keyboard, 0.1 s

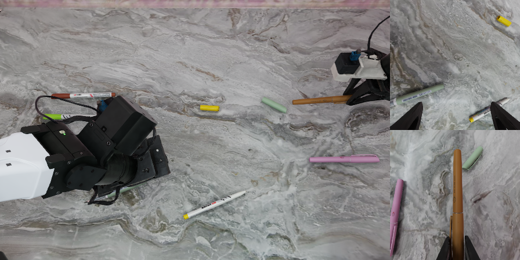R 312 655 502, -51 86 1, -9 -7 99, 16. L -100 644 337, 24 87 43, 93 -34 18, 83. Camera 724, -1 84 54, 100 1 0

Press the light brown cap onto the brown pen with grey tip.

R> d6 f6 w1 e1 x16 L> f1 s1 q2 j1
